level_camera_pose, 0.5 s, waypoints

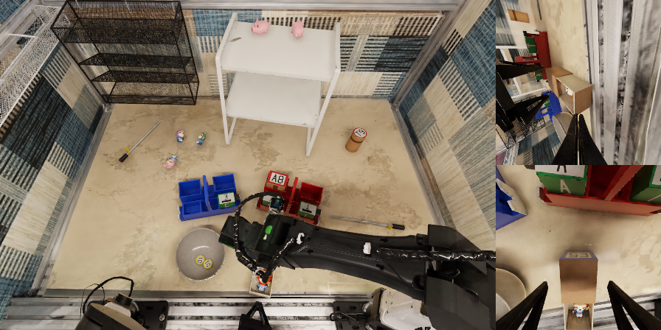R 46 674 159, 5 97 26, 98 1 -22, 84. L 17 688 18, 16 62 77, -13 79 -61, 0. Camera 744, -1 86 52, 100 1 0
R512668290505597526598501478084 L504672255516562577487579439000

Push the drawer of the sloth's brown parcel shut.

R511676293504597526598502479084
